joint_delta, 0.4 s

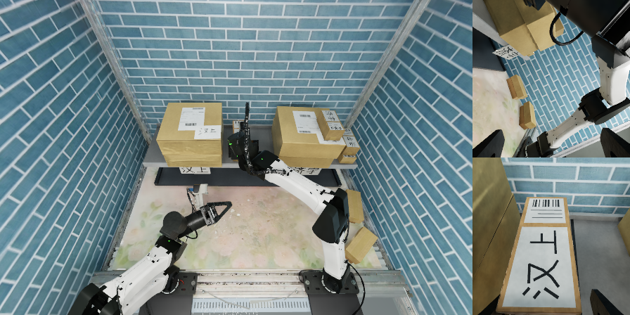R joints 47 117 114 -30 39 21, 464 31 294, 90 4 -43, 6 -100 2, 72. L joints -26 49 10 50 38 -73, 202 86 254, 41 -90 15, -42 -4 91, 87. Camera -103 70 881, 64 -2 -77, -1 -100 2

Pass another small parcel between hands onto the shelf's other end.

R550367438270509713522 L500500500500500500501
